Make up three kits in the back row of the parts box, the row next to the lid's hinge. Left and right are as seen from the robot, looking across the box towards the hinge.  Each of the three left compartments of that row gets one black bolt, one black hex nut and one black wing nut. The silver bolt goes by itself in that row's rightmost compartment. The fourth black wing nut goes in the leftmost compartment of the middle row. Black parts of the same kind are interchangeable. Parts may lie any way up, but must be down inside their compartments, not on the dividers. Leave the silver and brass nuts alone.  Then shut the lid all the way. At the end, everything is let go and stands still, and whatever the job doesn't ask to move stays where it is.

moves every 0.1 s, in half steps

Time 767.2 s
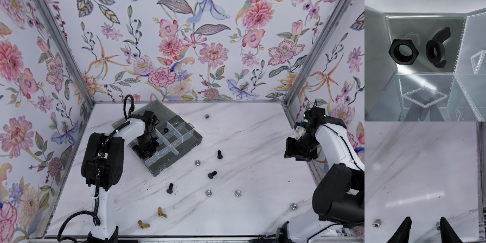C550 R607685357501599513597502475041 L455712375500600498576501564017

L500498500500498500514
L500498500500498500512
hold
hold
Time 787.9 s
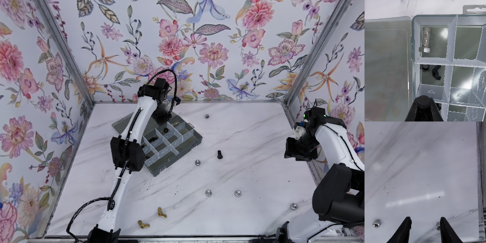C550 R607685357501599513597502475041 L471691413507597525566514426015

L505512509
L504512505
L503506503
L503498503
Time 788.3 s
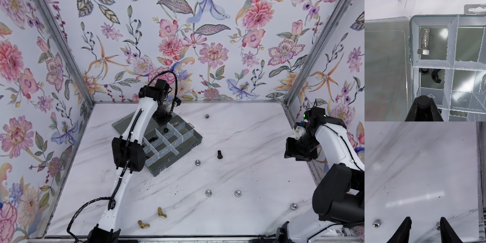C550 R607685357501599513597502475041 L471693413507597524566513426015

L501494504
L501496502
hold
hold
L498498499
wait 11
L507500515510502497490
L514502527517502495490
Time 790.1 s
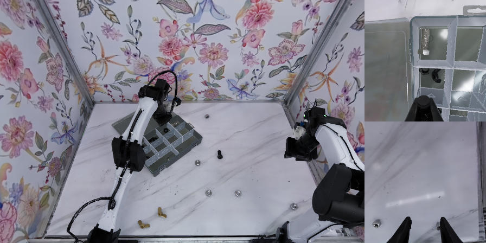C550 R607685357501599513597502475041 L472693413507597524565514425015

L515514523513502496490
L511536507504500499490
L503552491492500502490
L505546496
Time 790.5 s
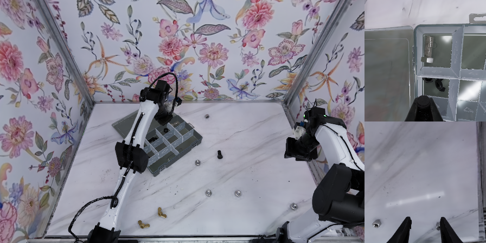C550 R607685357501599513597502475041 L473696416509596528565516426015

L507540502496500501490
L507528504
L507520504
L508510506
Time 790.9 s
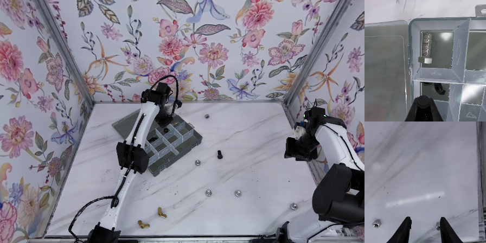C550 R607685357501599513597502475041 L472699416508596525565514425015

L508506506
L508506506
L508506506
L508506506
L506504507
